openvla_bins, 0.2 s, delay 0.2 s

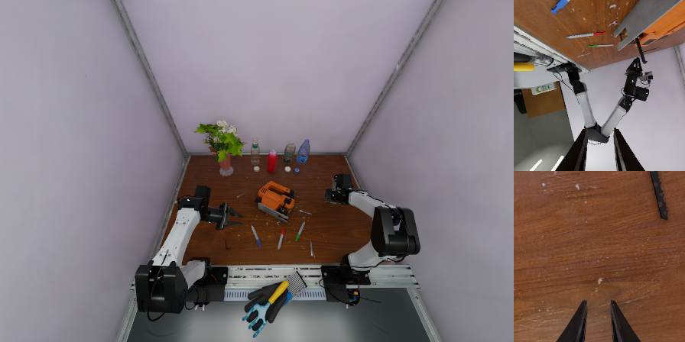R 409 144 954, 5 18 98, 98 16 -8, 24. L -69 204 715, 89 27 37, 9 -90 42, 26. Camera 895, 1 -63 -78

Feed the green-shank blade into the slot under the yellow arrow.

95 151 108 115 132 143 67 128 128 128 128 128 128 76
